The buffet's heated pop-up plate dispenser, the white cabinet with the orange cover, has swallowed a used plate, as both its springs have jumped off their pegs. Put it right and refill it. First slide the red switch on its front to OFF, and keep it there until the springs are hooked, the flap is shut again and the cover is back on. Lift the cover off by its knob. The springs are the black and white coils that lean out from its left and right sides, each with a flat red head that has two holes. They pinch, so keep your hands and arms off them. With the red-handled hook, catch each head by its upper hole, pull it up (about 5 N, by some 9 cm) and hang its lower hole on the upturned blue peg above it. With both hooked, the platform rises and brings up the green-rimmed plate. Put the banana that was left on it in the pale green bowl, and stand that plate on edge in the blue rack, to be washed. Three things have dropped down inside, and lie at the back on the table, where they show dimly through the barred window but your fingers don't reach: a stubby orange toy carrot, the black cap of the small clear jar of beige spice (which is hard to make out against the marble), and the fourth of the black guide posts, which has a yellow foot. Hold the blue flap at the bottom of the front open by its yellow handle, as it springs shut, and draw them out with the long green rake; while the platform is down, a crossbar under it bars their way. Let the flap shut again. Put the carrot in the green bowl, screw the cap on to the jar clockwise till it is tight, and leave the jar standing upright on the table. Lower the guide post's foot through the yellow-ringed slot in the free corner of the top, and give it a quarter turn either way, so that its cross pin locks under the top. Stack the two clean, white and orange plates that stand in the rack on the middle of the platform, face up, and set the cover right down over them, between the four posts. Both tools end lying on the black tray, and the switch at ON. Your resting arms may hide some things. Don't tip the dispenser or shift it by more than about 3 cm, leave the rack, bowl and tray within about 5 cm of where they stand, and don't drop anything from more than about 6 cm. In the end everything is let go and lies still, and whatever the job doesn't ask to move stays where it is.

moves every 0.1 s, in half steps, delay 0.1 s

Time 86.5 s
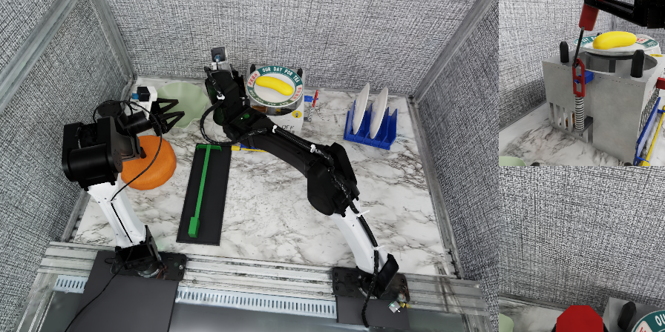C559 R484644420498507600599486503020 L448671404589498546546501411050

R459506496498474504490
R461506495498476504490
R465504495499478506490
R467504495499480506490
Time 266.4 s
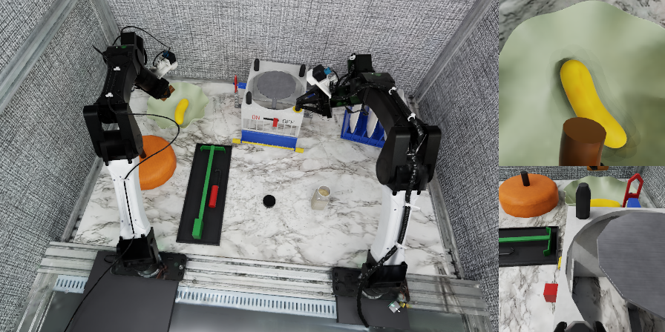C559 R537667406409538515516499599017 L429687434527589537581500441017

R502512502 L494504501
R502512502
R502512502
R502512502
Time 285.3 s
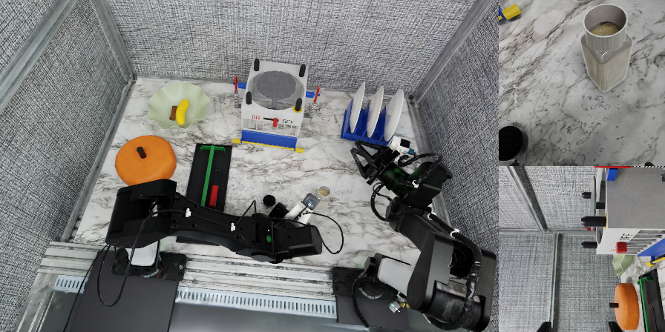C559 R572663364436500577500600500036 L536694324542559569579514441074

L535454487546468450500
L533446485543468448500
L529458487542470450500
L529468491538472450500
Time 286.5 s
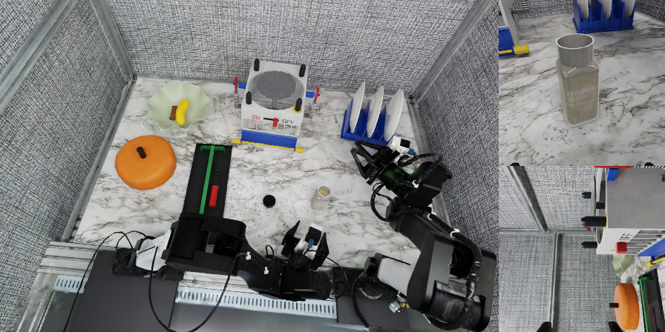C559 R572663364436500577500600500036 L546703321541521589590503457074

L502498522503494494500
L502498522504494496500
L502500522504496496500
L504502520
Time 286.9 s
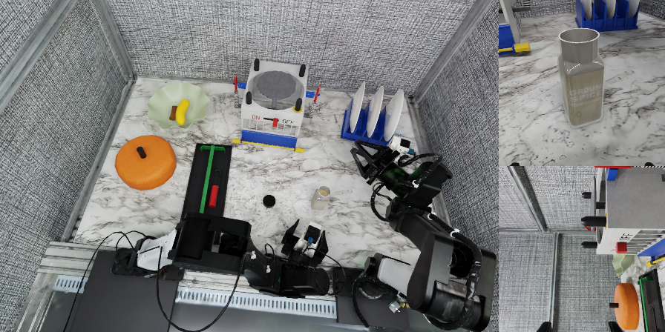C559 R572663364436500577500600500036 L546705323541520589591502458074

L506500518
L503498514
L503494512
L503492510
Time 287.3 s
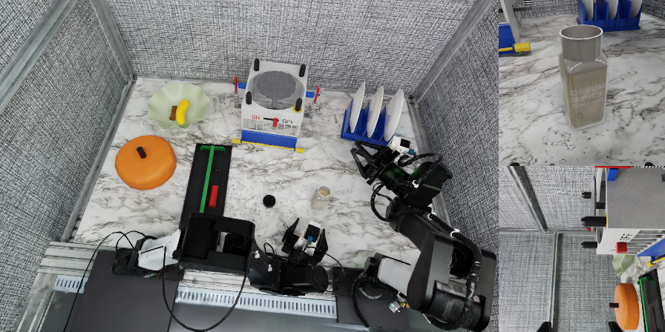C559 R572663364436500577500600500036 L546706324541519590591502458074

L503494508
L501494508
L501494508
L501496508
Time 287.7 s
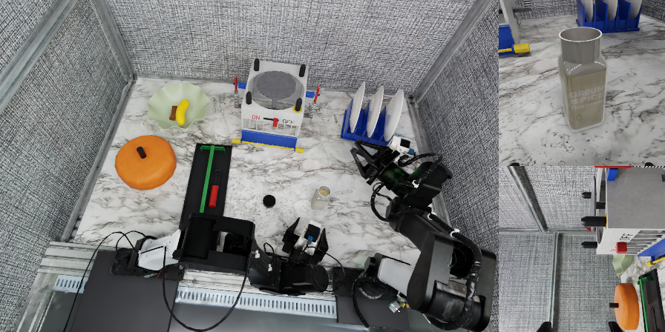C559 R572663364436500577500600500036 L546705324541518590591501459074

L501496506
hold
hold
hold
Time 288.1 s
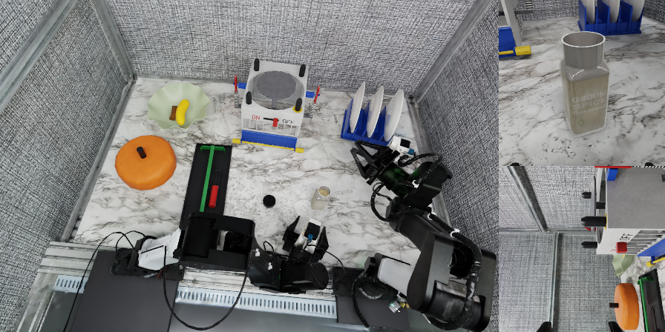C559 R572663364436500577500600500036 L547705325540518590591501459074

hold
R486506497501490488522 L491490473500496500500
R471514493500482476522 L485480445500494500500
R471512493500482476512 L483476447500492500500
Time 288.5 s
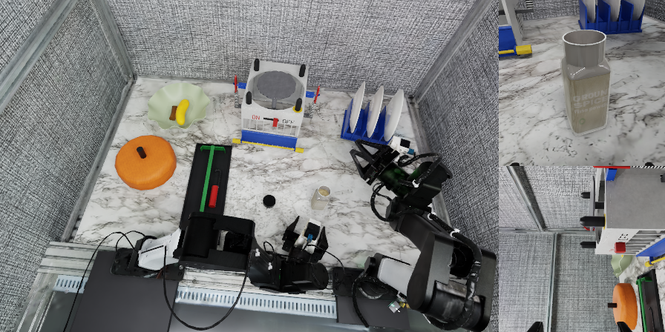C559 R571664364435503576504600500057 L545707324539519590592503460074

R465510487499478472500 L503478486500494496500
R458518484499474468500 L514484539501492494500
R463516485497478472500 L515484555501490492500
R458522482497474468500 L516488539501494492500
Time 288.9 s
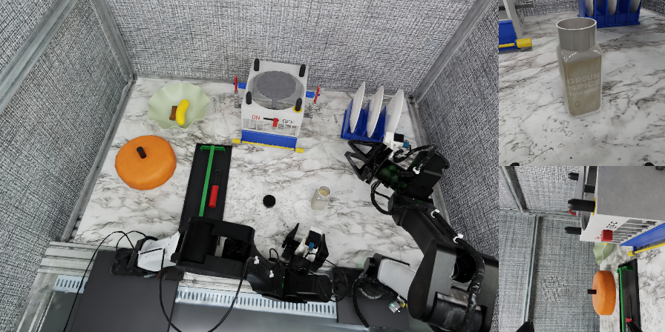C559 R566665364428512569519598502057 L546706324536519591593503462074

R456526478497472464500 L515492507
R450526476496468458500 L515490491
R449530474496468456500 L513490489
R451540474492470455500 L511492489
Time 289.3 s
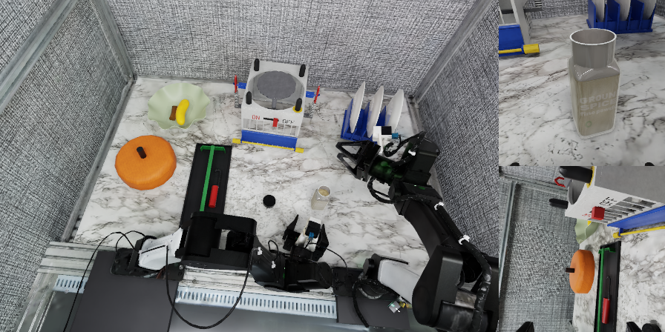C559 R559666362422525558536593508057 L546706327535518592593502464074

R453548472490470455500 L511492489
R455548472490470453500 L509494491
R459544472492470453500 L507496493
R459542474493470450500 L502498498
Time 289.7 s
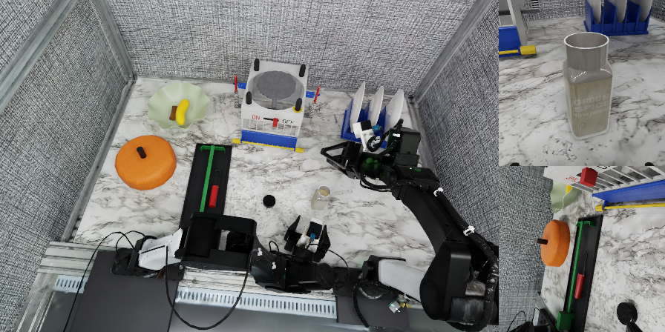C559 R550671360421543544553584514057 L547705325537518591593501463074

R461540473493470450500 L500500500
R463538473493472450500
R467538473493472450500
R467536473493472450500
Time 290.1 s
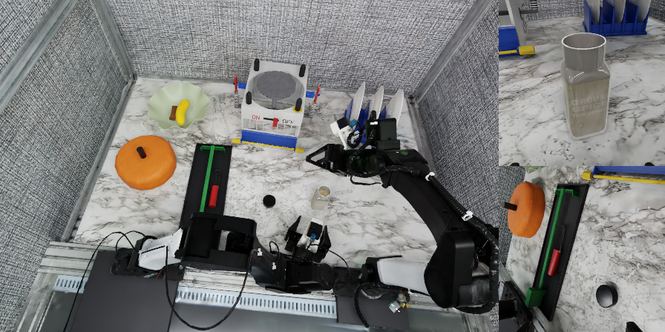C559 R542675358427561531568570524057 L548705325537518591593501463074

R469536473493472450500
R469536473493472450500
R471534472493472450500
R473534472493472448500
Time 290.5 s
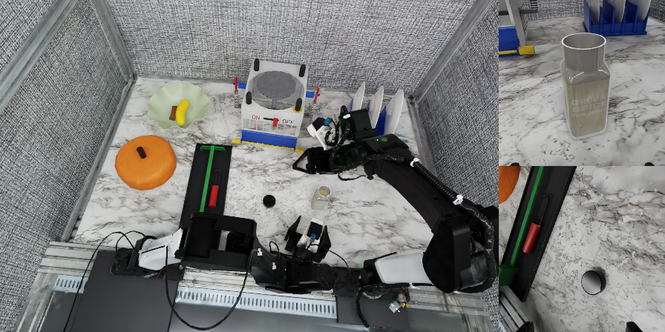C559 R534679355438576519576554536057 L548705325537518591593501463074

R476532474495472448500
R477532472495474448500
R479530472495474448500
R482530474493474448500
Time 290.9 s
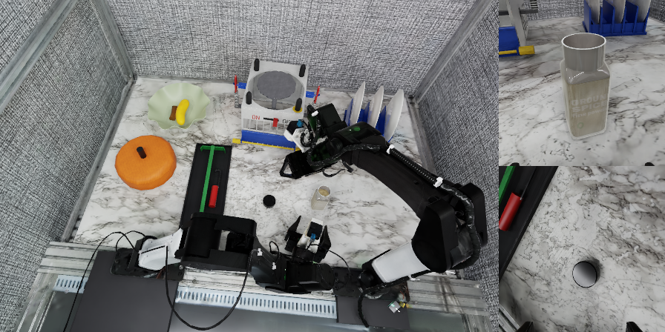C559 R527682353454588511579536549057 L548705325537518591593501463074

R484530473493472446500
R485530473493472446500
R487528469495472444500
R487526469495472444500
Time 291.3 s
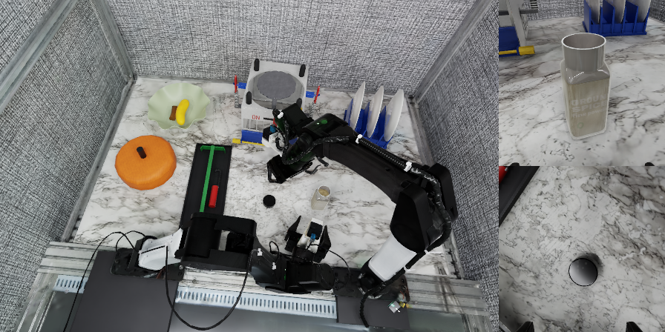C559 R519686351473596505576519562057 L548705325537518591593501463074

R489526469495472444500
R504536476494480456500
R520542478493488467500
R528540481494494474500
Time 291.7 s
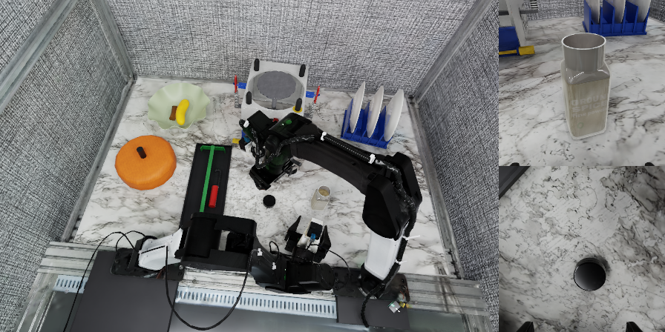C559 R513691349489599503570506572057 L548705325537518591593501463074

R527538485494496480500
R523538484494498482500
R519536486495498484500
R515532487495498486500
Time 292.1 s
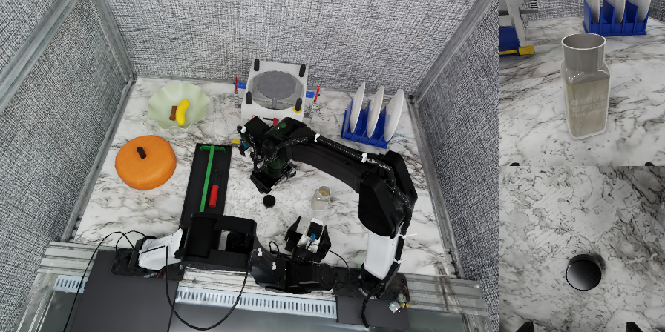C559 R515695349494600502569503572057 L548705325537518591593501463074

R513530485495498486500
R513532485495498486500
R514530483493498487500
R516524482493498489500
